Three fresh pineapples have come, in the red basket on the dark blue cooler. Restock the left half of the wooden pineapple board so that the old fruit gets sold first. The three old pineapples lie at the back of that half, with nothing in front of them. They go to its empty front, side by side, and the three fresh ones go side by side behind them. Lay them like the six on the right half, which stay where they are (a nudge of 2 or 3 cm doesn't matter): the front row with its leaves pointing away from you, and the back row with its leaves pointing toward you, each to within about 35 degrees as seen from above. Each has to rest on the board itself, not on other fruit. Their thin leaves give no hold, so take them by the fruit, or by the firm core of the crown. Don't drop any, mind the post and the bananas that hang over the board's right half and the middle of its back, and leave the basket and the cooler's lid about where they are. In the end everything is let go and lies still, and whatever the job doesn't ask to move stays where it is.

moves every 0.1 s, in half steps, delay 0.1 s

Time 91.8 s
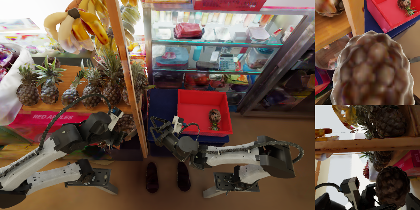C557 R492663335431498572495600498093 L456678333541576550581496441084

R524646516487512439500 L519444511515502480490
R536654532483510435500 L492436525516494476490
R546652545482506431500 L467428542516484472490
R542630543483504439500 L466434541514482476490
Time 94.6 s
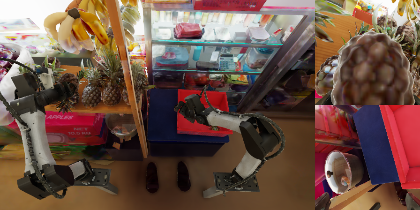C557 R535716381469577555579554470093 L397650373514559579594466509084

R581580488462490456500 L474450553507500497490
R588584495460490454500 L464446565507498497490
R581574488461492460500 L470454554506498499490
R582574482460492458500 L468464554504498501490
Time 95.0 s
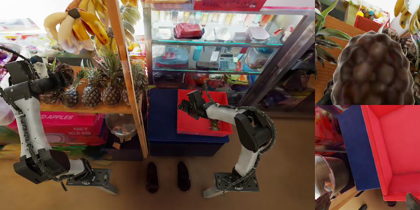C557 R544724389479585549586540468093 L390644383512559580594467511084

R586574482458492457500 L469468558502498502490
R595580490458492453500 L463466569501498504490
R588572477460494458500 L473472557
R591572471458492457500 L477484557501500506490
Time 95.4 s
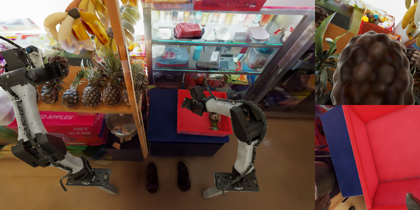C557 R553731395489590543591527468093 L383641394508561579594469515084

R591570473458492457500 L479490560499502510490
R597572484456492455500 L476488577500502512490
R589566471458494459500 L482490564502504510490
R592566467456494459500 L485502560500504512490
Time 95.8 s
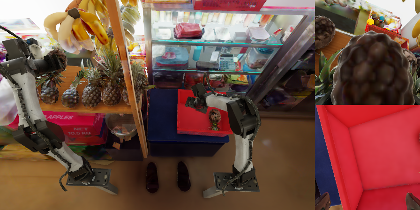C557 R562737401499593537594514468093 L379642405503563577595475517084

R592564465454492459500 L487510559498504516490
R599568474454492457500 L485510573499504522490
R589560461455494461500 L489508561501504518490
R592560455453494461500 L489518557499504520490
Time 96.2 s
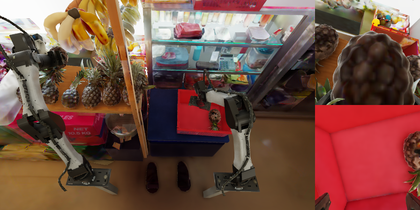C557 R571744407510594532595500470093 L376647415499567574597484516084

R591558459451492460500 L488524555498504524490
R600564466452492458500 L484524566500506528490
R590556455453494463500 L490514555502506525490
R593556447451494462500 L488520555502504527490
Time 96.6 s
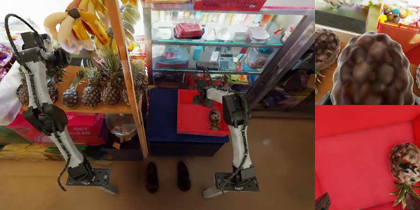C557 R581750413521594527595487472093 L374655423493571570599495515084

R592554451449492460500 L486524553502504531490
R595556460451492460500 L483524562503504535490
R588554450451494462500 L478532565504502539490
R578546437450494466500 L472540565504498543490
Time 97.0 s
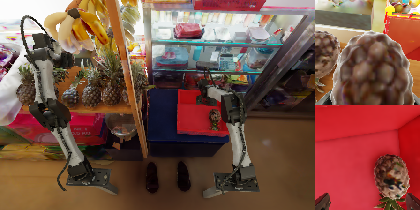C557 R591756418532592522593474475093 L373665429485574565599510512084

R561534432453494473500 L470534552506496539490
R545524430459496480500 L467536542505494533490
R533518430460498484500 L464534535506494527490
R529518429462500486500 L465528529509492524490
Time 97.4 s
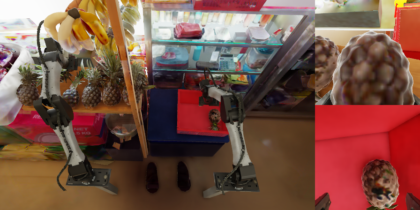C557 R595758418537591519592467478093 L371673433475574563597524511084

R527518429464500486500 L472512526511494518490
R527520427464500486500 L479506521512494512490
R525522425464500486500 L483496520513496510490
R523522429465500489500 L485492518513496508490
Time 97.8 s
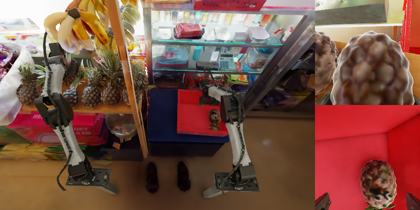C557 R596758418539591518591465478093 L368681434469574560595530511084

R518516434467500491500 L486492514511496506490
R512508445473500494500 L489496508510496503490
R508500457478500497500 L489498504508496503490
R505496468484500498500 L492504501506496503490
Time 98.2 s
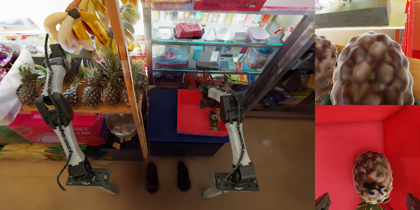C557 R598761412542590509590460482093 L367682436467571563594532513084

R501496478488500498500 L492508497
R500496484492500499500 L493510493
R499498492 L495510491
R499500494 L498508490
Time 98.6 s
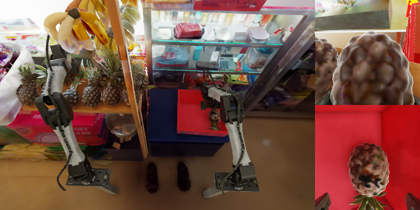C557 R599760410543590505589458484093 L367682437466569564594532514084

L498508488
L498508488
L500508488
L498508488
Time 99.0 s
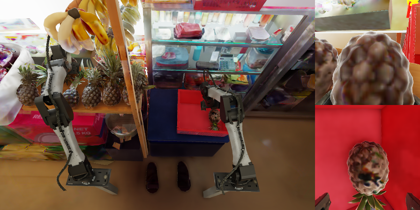C557 R599760409543590504589458484093 L367682437466568565593533514084

L498508488494498499490
L500506488494498499490
L500506488494498499490
L499506490494498499490
L499506490494498499490
L499506490494498499490
L499506490494500499490
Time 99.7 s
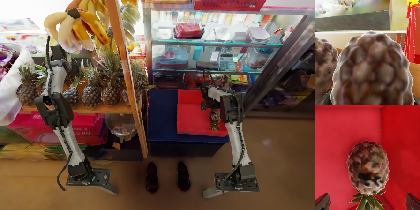C557 R599760409543590504589458484093 L367682437466568565593533514084

L499506490494498499490
L499506490
L499506492
L499506494
L499506496
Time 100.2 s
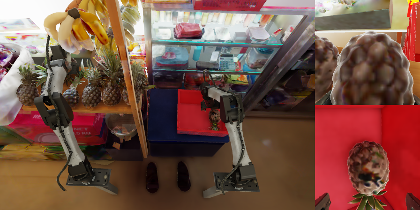C557 R599761409543590504589458484093 L367682436466569564593533514084

L500506498
L500506500
L500506500
L500506500
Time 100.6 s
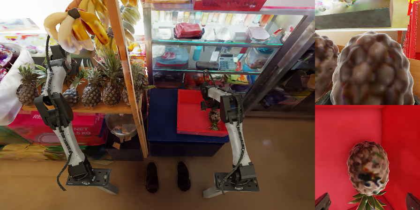C557 R599761409543590504589458484093 L367682436466569563593533515084

L500506500
L500504500
L500504500
R506512503500498500500 L500504502500502498514
R512524504498496500500 L500504502500502498509
R523550506496494499500 L500504502500502500509
R536576503494492497500 L501498506
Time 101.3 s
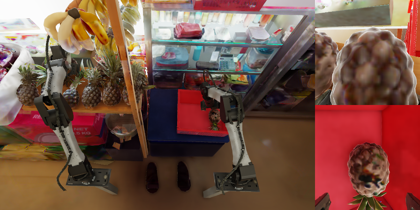C557 R599761410543590506590458485093 L366683435466571561593533514092

R536582501492492497500 L502496510
R538586502494494497500 L506486511506502501500
R533576511498494498500 L509476509506502501500
R528560516 L511472510506502501500
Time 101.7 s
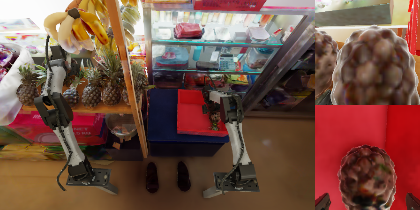C557 R605773409543590502590457490093 L366683435466571561593533514092

R522546515 L515456510508504501500
R517534511 L517446511510504501500
R511526510 L519444511510504501500
R509524507 L519448511510504501500
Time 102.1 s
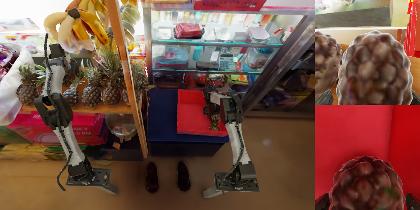C557 R607778410543590504590457490093 L367679435466570563593533514092

R510524503 L519454509510502501500
R510522501 L516468504506502501500
R510520499 L518474503
R508518499 L518468503
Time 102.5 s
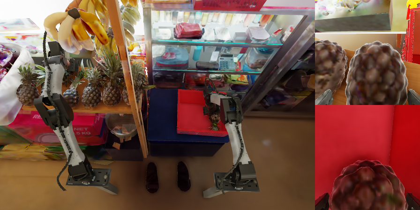C557 R607779411543590504590457490093 L368675436466568564593533515092

R508516501 L518464505506502499500
R506514499 L519468505
R504510499 L518480505
L516486504
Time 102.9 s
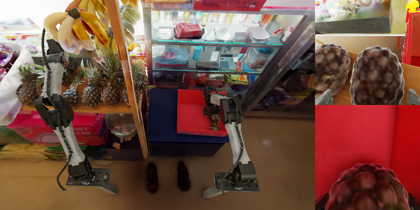C557 R608781411544590504590457490093 L368671436465567566593533515092

L514494504
L514500504
L514500504
L511500506
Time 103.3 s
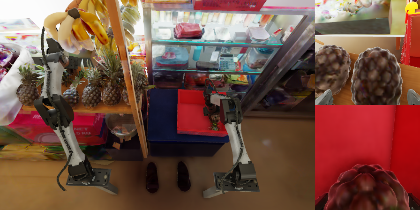C557 R608781411544590504590457490093 L369670436466567566593533515092

L507498505
L504500503
L500502502
L500506502
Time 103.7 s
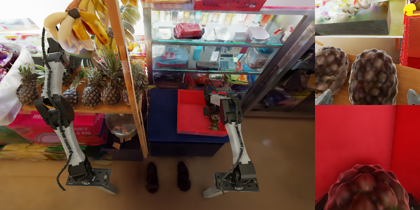C557 R608781411544590504590457490093 L370669436466566567593532515092

L500506502
L500506502
L500506502
L500506502
L500506502
L500506502
L500506502
L500506502
L500506502
L500506502
L500506502
L500504502
L500504502
L500504502
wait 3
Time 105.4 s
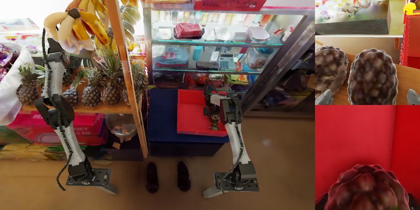C557 R608781411544590504590457490093 L370670436466567566593532515092

hold
hold
R500500498500500500460
R500500498500500500460
R498500500500500502460
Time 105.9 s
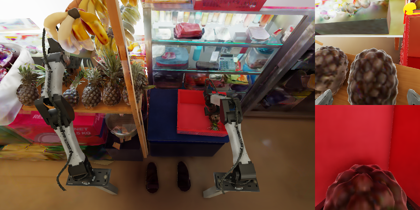C557 R609781411545589504589456491078 L370670436466567566593532515092

R496500499500500502460
R496500499500500502460
R492486499 L490484497502500502500
R490470499 L483472493504498503500
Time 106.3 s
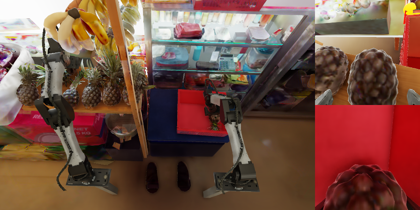C557 R609781411545589504589456491078 L370669436466566567593532515092

R480430499501502504490 L463442478507498505500
R470392500503504507490 L447422464507496505500
R455358505512510514490 L435406436506494503500
R462360523517508511490 L454424443
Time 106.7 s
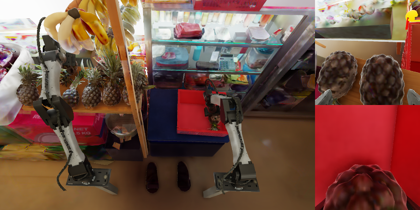C557 R607780407542591500591459490078 L366661435464562569593533518092

R453336546530510513490 L464424430502498498500
R468362550529508508490 L488444444
R455358534532512515490 L492420420503506496500
R438354525535516523490 L490400393505506495500
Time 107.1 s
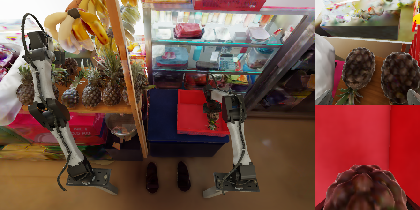C557 R601766409534594505593467483078 L359654428463562569593531521092

R425352515536516528490 L492400377505506495500
R439370531535512521490 L498420405505504497500
R440374538537512520490 L513444415501508496500
R441380532537512522490 L516470421495510493500
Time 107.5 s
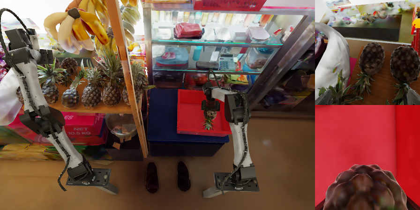C557 R593757406525596509595478476078 L355640415464559572593528524092

R454396521530510517490 L514492435491510493500
R443388516531510521490 L514488419491510493500
R433380518537510524490 L524484409493512495500
R424372509538512528490 L532482394493514495500
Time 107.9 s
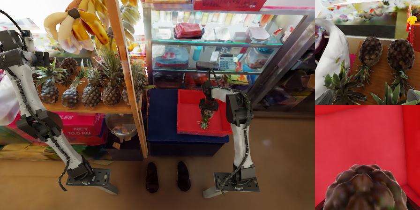C557 R585751403517598514594488469078 L356639405470564571595524519092

R435382519537508524490 L529478415496512497500
R432382520539508526490 L534484420496514497500
R429386518540510528490 L542502421495516495500
R422384505540510532490 L546520410489518492500
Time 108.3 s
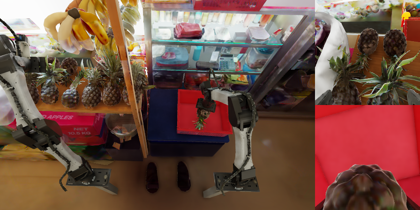C557 R577743399508597521594500465078 L360637394474565571596522514092

R431390512536508528490 L538510425493516495500
R427388515538508530490 L547506428494516497500
R425386515540508532490 L557516430494518497500
R417382502541508534490 L564528421491520495500
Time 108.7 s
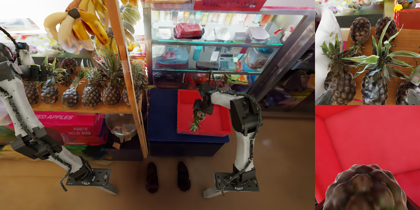C557 R569737394500596526592510462078 L366639383480568570598520508092

R428390509538506530490 L552518435494518497500
R423388513540506532490 L556516440496518497500
R419388512541508536490 L563526443496518497500
R415384499541508538490 L572536436493520495500
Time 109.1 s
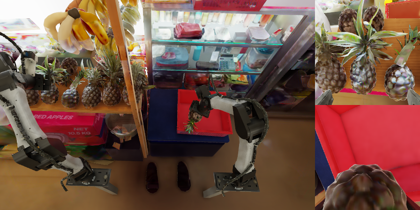C557 R561732388493595531590520461078 L372642376486570570598519502092

R426390507539506534490 L560522448496516497500
R422386511541506538490 L568518453498518498500
R420384510542508541490 L574526452497520495500
R413380499542508543490 L585534448495522495500
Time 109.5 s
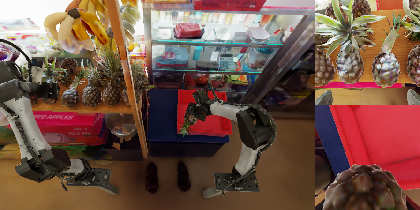C557 R553728382485592537587530461078 L380645369491572569598517495092

R422384509541506538490 L567524455497516495500
R420380510542506541490 L569522456497516495500
R418378508544506545490 L574524454495516495500
R411374497544508547490 L586532450493518495500
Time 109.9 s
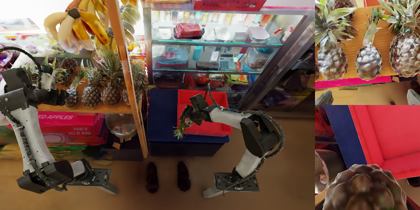C557 R544723375476587543582542461078 L393649363499572569598516485092

R422378507542506543490 L565526455495512495500
R420372510544508547490 L560524452495508495500
R420368508545508549490 L562526451493508495500
R413364499547510551490 L577530447491512495500
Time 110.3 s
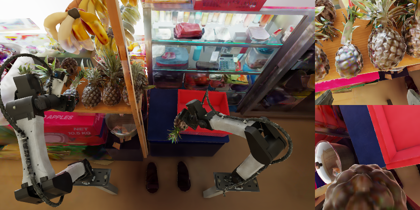C557 R537719368469583547578551463078 L403650359506572569596515477092

R424370509542506547490 L551524455493506495500
R438374525538508544490 L523520465492498497500
R438370525539510548490 L528522464492500497500
R426362509543510553490 L553528455491508495500
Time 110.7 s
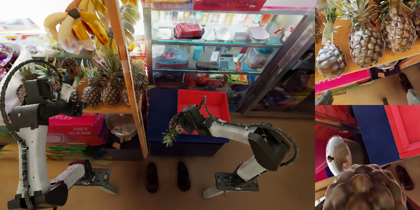C557 R529716363462577551573558465078 L412651354512572568595513470092

R430366510541506549490 L545526458492508497500
R439370519538504546490 L517518466494498497500
R436362521539508550490 L519518466494498497500
R448368525538508546490 L519520470492500499500
